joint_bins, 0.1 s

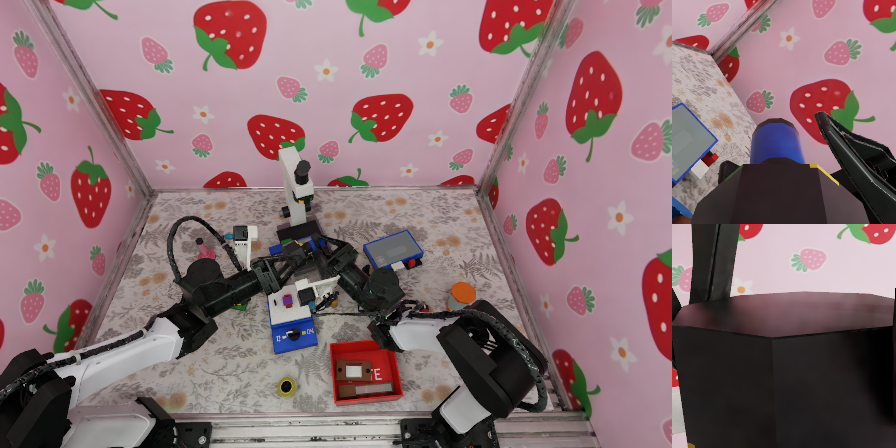R joints 38 89 31 70 -8 -88, 327 -28 255, 69 69 21, -15 -15 98, 53. L joints -36 73 34 37 20 -46, 289 24 253, 55 -83 -3, -56 -40 73, 56. Camera -141 -67 884, 64 -1 -77, -2 -100 -1

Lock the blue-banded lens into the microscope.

128 130 128 132 128 127 29 128 128 128 128 127 128 40
